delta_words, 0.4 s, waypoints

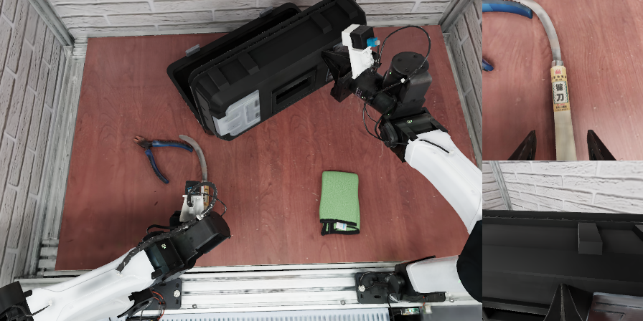R 169 632 455, -63 19 75, 77 2 64, 0. L -114 857 167, 6 79 61, 100 -3 -7, 50. Camera 915, -2 94 33, 100 2 0

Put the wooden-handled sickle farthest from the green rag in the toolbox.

R right 0 L left 7 down 2 away 5 tipaway 2 ccw 2 tipleft 2 open 1
